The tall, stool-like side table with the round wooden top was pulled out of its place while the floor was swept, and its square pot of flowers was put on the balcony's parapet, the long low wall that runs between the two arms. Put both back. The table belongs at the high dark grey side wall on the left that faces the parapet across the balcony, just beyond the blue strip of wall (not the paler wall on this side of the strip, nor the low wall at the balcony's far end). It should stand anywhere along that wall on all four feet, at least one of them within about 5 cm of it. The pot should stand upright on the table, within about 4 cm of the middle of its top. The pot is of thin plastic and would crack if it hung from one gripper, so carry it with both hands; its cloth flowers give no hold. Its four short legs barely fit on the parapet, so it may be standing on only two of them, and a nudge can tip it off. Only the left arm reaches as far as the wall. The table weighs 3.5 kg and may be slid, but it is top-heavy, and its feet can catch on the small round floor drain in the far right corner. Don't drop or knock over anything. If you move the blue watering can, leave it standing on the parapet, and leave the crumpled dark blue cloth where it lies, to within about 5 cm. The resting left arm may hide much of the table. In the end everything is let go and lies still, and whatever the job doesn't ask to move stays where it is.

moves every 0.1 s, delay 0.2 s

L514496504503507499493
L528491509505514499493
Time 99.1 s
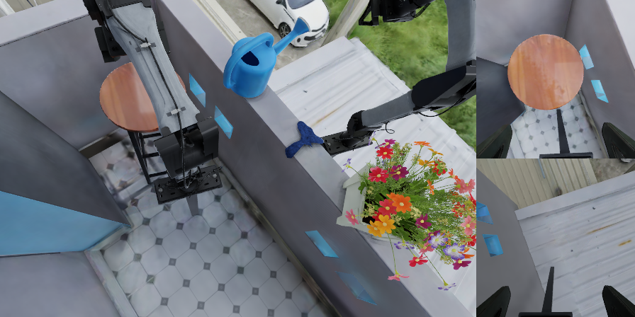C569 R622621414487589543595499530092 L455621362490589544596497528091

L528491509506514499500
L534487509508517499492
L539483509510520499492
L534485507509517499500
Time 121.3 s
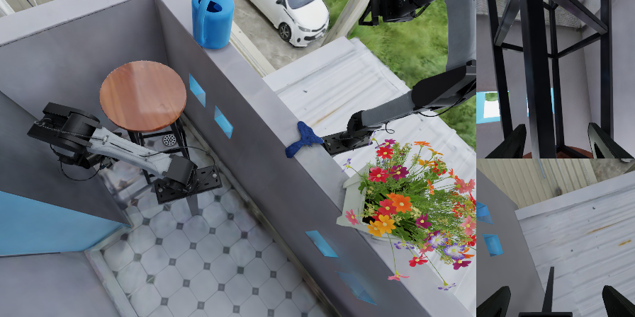C569 R622621414487589543595499530092 L415737354545554571418494557064

L515510497498498492500
L514509497498498493500
L510505498498499495500
L507502498499500497500
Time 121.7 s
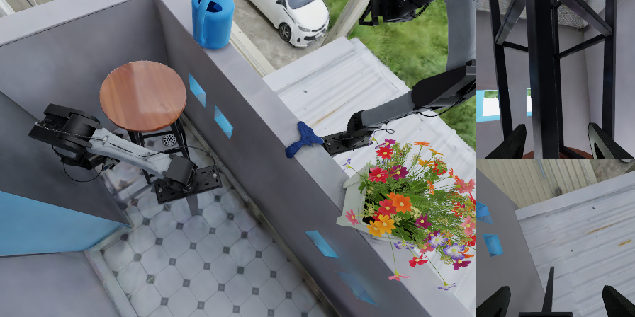C569 R622621414487589543595499530092 L418739354547553571417498556064

L505501499
L504501499
L503500499
hold
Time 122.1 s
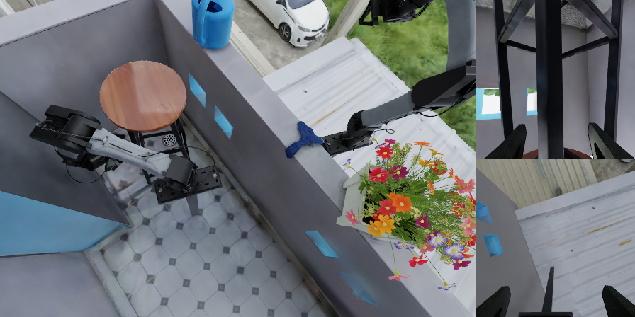C569 R622621414487589543595499530092 L419740353547552571417500555064

hold
hold
hold
L504505504500497500492
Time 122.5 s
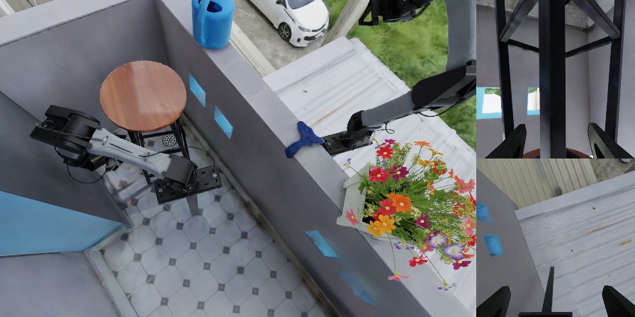C569 R622621414487589543595499530092 L419740353548552571417501555064

L507509507500495500492
L508509510500494499500
L506506510500494497500
L505503511500496497500
L505502511500498497488
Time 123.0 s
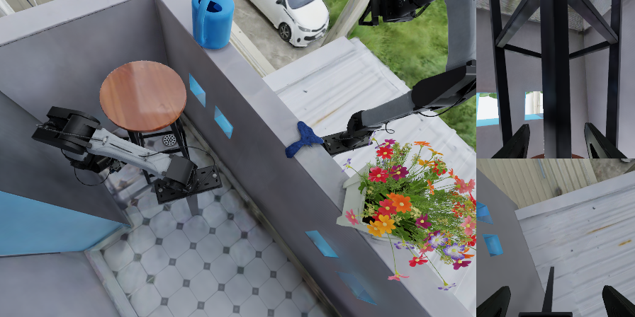C569 R622621414487589543595499530092 L421744354542552574414499551057

L505503511500499498488
L505504512500499499494
L506504512
L506502510
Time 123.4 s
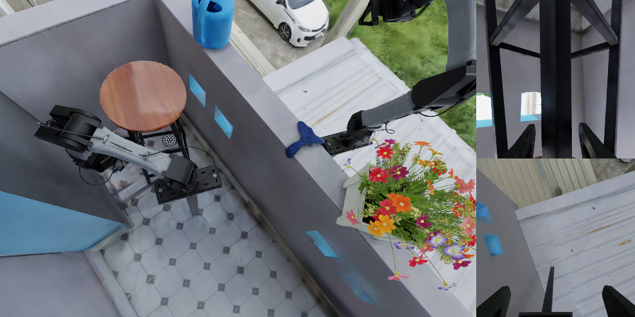C569 R622621414487589543595499530092 L422745356541552575413499548045

L504501507500500498460
L502500506500501499460
L501500505500501499479
L501500505500501499480
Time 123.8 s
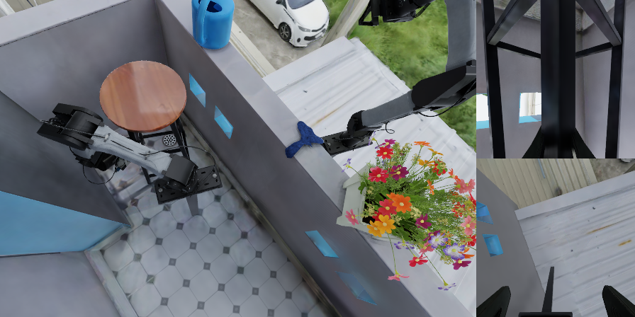C569 R622621414487589543595499530092 L423745357541552575412500548021

L501500505500501499480
L501500505500500499480
L501500505
L501500505
L501500505
L501500505
L501500505
L501500505
L501500505
L501500505
L501500505
L501500505
L501500505
L501500505
L501500505
L512499503499501495490
L524497501499502491490
L536496499498502488490
L548494496498502485490
L559491494498502481490
L570488491497502478490
L567489491497501479490
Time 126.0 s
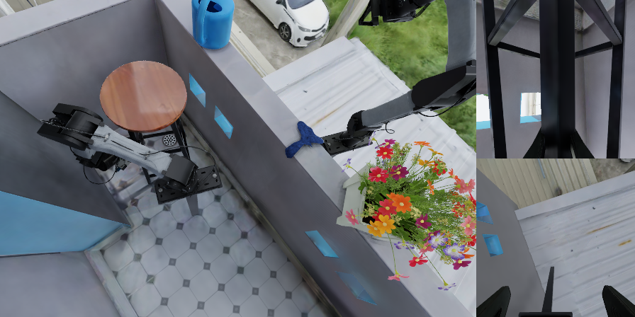C569 R622621414487589543595499530092 L425745356542551575413500549021

L561488492498500481490
L500500500500500500490
L500500500500500500490
hold
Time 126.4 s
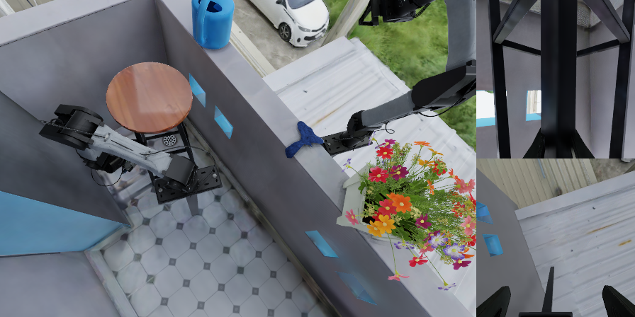C569 R622621414487589543595499530092 L431745355543550575413502549021

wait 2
L513497499498501494490
L525495497497503489490
L532493495497503486490
L538492494496503484490
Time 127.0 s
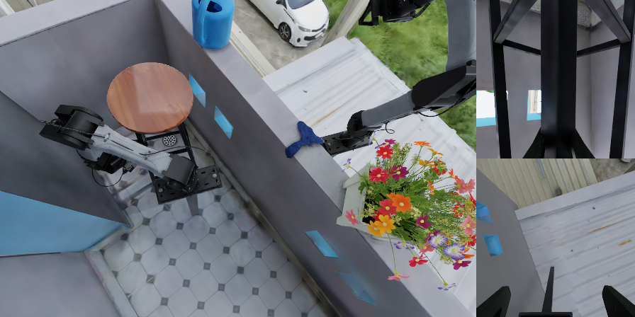C569 R622621414487589543595499530092 L431745355544549575413502550021

L540491495496502483490
L543490494496502482490
L544490493497500482490
L546490492497497482490
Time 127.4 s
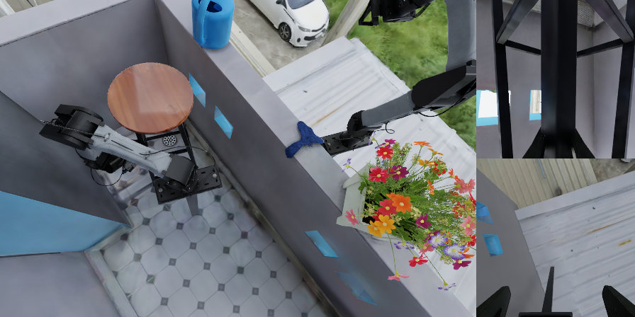C569 R622621414487589543595499530092 L432745355546550574415503552022

L549490491497495482490
L550490490497494482490
L548489490497494482490
L546489490497494482490
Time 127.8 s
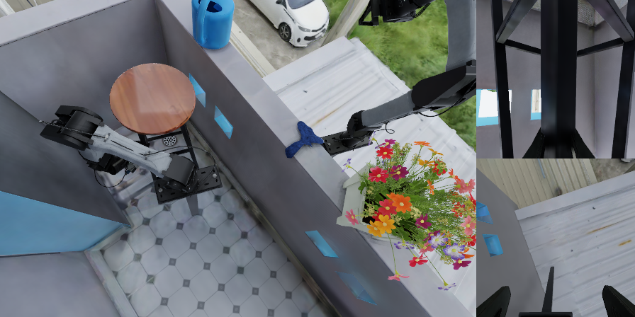C569 R622621414487589543595499530092 L435745354544548576413502549022

L545489490497494482490
L544489489497494483490
L543489489497495483490
L543488489497495482490
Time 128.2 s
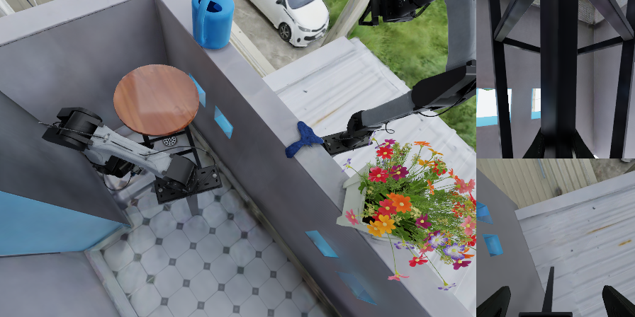C569 R622621414487589543595499530092 L439745352540547579411502545021

L542488490497495483490
L543488489497495483490
L543488489497495482490
L542487490497495482490
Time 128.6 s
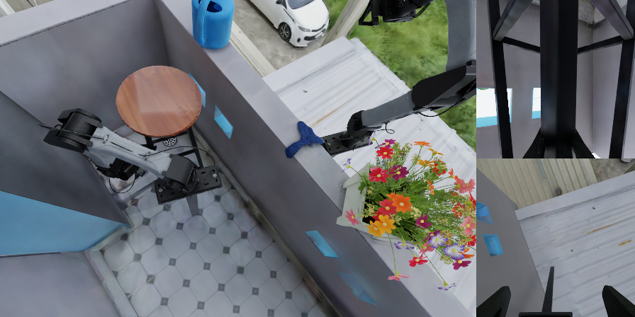C569 R622621414487589543595499530092 L442745351538546580409502542021

L542487490497495482490
L543487490498494482490
L543486490498494482490
L543486490498494482490
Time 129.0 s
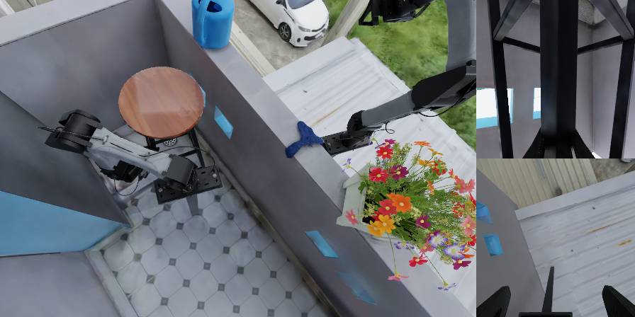C569 R622621414487589543595499530092 L445745349536547581408502539021

L542486490499495482490
L542486490499495482490
L542485490499494482490
L544485490499494482490
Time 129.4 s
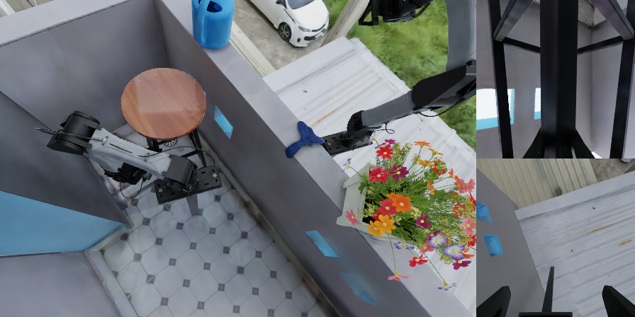C569 R622621414487589543595499530092 L447745348534547581407502538021

L544485490500494482490
L543484491500494482490
L543484491500494481490
L544484491500494481490
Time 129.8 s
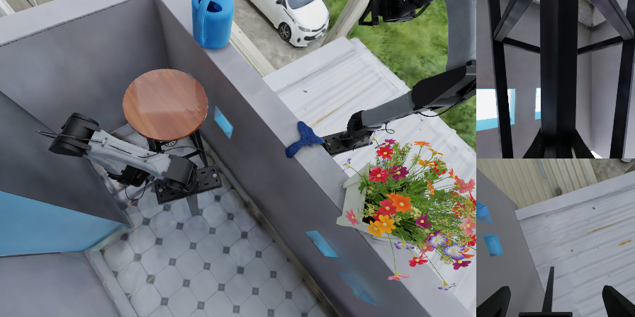C569 R622621414487589543595499530092 L450745346531547583406502534021

L544484492500494481490
L544483491501494481490
L544483492501495481490
L545483492501495482490
